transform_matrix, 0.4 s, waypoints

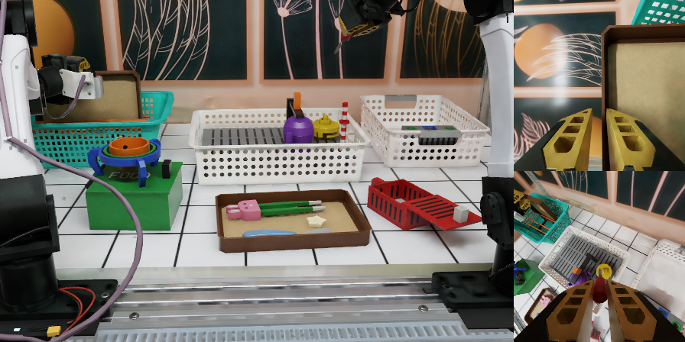R 478 -171 272, 51 47 -72, 54 -82 -16, 14. L 593 370 174, 88 -48 2, 3 1 -100, 14. Camera -572 51 403, 93 -4 -37, -4 -100 0
right matrix: 0.670 0.543 0.506 0.478 0.312 -0.824 0.472 -0.171 0.673 -0.159 -0.722 0.272; gripper: 0.014
left matrix: -0.477 0.032 0.879 0.593 -0.879 0.014 -0.477 0.370 -0.028 -0.999 0.022 0.174; gripper: 0.014

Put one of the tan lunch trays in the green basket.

right matrix: 0.669 0.543 0.507 0.478 0.312 -0.824 0.473 -0.171 0.675 -0.158 -0.721 0.272; gripper: 0.000
left matrix: -0.475 0.000 0.880 0.582 -0.880 -0.004 -0.475 0.375 0.003 -1.000 0.002 0.167
